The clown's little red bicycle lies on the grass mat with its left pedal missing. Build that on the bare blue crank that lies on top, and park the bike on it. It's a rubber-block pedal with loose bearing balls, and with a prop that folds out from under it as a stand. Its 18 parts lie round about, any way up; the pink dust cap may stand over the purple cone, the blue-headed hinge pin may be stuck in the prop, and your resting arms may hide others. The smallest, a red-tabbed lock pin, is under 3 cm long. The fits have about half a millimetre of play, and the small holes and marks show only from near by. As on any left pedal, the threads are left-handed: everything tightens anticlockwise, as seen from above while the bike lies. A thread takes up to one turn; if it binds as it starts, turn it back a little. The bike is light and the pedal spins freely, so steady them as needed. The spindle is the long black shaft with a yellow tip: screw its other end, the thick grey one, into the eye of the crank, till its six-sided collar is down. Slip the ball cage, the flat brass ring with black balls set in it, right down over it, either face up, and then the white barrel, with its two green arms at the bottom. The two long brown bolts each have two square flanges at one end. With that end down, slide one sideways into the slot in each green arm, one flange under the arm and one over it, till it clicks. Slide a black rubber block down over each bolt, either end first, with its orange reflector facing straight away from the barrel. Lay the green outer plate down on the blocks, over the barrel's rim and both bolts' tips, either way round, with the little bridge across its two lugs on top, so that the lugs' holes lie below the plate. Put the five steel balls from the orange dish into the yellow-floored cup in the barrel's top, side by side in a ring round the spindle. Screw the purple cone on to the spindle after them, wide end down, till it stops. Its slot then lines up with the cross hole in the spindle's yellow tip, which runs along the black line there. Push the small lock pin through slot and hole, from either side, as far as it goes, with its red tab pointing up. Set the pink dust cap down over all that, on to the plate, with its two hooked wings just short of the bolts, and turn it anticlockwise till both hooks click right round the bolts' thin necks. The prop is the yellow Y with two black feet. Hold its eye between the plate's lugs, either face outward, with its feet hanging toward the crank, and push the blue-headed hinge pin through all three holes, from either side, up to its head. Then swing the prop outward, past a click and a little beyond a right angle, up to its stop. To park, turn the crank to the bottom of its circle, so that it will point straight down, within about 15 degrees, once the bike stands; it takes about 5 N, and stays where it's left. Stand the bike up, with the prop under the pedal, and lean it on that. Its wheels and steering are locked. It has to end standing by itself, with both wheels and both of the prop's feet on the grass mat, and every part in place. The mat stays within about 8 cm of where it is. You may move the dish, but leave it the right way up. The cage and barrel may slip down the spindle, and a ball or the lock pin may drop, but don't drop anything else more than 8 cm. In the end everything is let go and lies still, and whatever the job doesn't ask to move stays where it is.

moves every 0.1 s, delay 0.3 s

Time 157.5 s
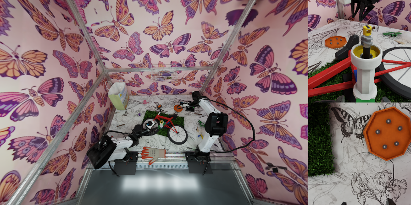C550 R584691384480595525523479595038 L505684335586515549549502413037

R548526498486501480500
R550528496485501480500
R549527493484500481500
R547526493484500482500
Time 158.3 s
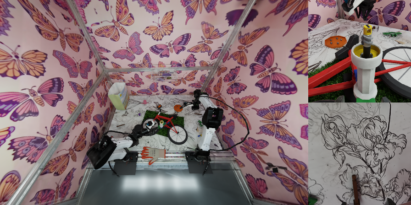C550 R606699391510599512519486597038 L505684335586515549549502413037

R528520488487500490500
R526520488488500491500
R523519488488500491500
R522518489489500492500
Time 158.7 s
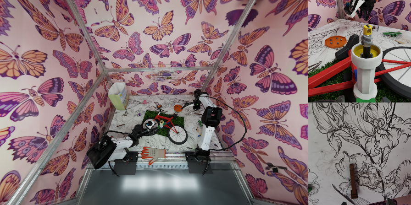C550 R611700391518598507517490598038 L505684335586515549549502413037

R521518490489500492500
R521519488489500493500
R518518488490501493500
R515517488490501495500
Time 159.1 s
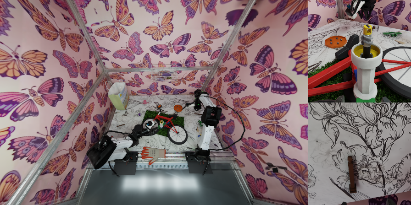C550 R615701391522597504516492598038 L505684335586515549549502413037

R513516489491501495500
R512516489491501496500
R511517488491500496500
R511517488491500496500
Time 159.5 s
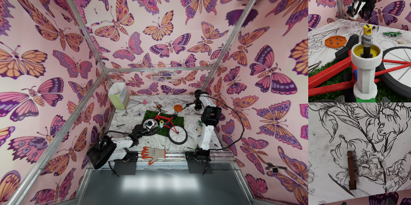C550 R617702391524597502516494599038 L505684335586515549549502413037

R510515490493500497500
R507509492495500498500
R503504495497500499500
R500502496
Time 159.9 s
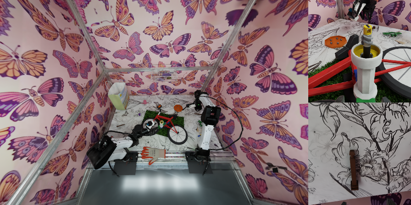C550 R618704390526597500516496599038 L505684335586515549549502413037

R498503497
R498502499
R498502499
hold
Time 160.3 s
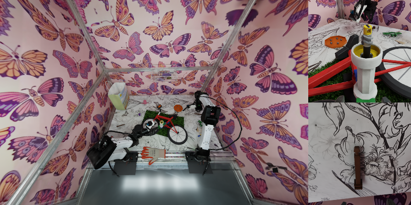C550 R620705388528596496516500599038 L505684335586515549549502413037

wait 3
R502504504502500499500
R506508508504500499500
R510516505504500499500
R513520503503500499500
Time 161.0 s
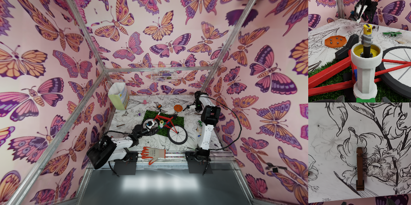C550 R620706388528596495516501599038 L505685335586516549549502413037

R514518501503501499500
R513513502503501498500
R510511503503501498500
R508510503503500499500
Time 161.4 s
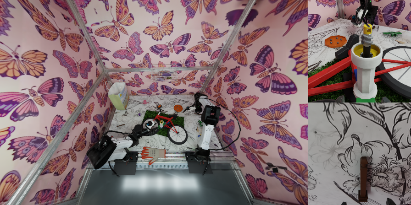C550 R621711387528596494515502599038 L505685335586516549549502413037

R508507503
R508507503
R508505504
R507506505502501499500
